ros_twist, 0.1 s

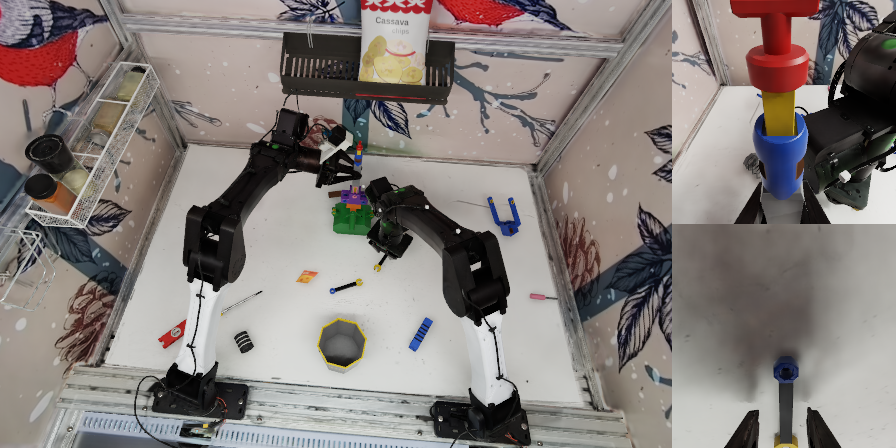R 391 -95 25, 1 1 -100, -51 -86 -1, 29. L 492 1 232, -1 -97 -26, -100 1 0, 18. Camera -92 14 935, 53 3 -85, 8 -100 1

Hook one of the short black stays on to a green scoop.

right_twist: {linear: {x: 0.000, y: 0.000, z: 0.000}, angular: {x: 0.00, y: 0.00, z: 0.00}}
right_gripper: {position: 0.029}
left_twist: {linear: {x: 0.000, y: 0.000, z: 0.000}, angular: {x: 0.00, y: 0.00, z: 0.00}}
left_gripper: {position: 0.000}
